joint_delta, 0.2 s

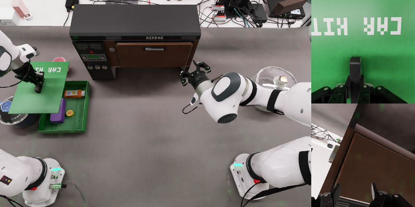R joints 25 -15 16 -149 -126 151 -56, 451 -192 307, 90 24 -38, -37 87 -32, 60. L joints -27 -15 32 -146 10 131 -2, 419 557 198, -5 -2 -100, -1 -100 2, 19. Camera -57 0 1049, 39 -4 -92, -3 -100 3

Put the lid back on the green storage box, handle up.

R500500500500500500500499 L510437461460531497431482
